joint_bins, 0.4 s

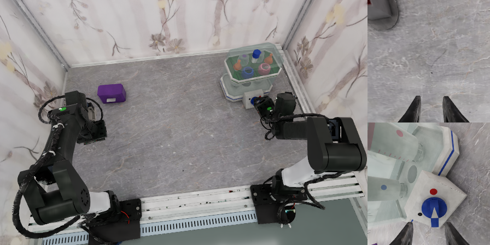R joints -6 89 24 31 -12 56, 371 -321 63, 83 10 -55, -44 -50 -75, 42. L joints 7 83 58 -57 1 1, 268 348 106, 16 2 -99, 15 -99 0, 28. Camera -108 42 872, 46 -3 -89, -11 -99 -2

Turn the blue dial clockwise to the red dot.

125 112 125 113 123 125 110 128 128 128 128 128 128 73
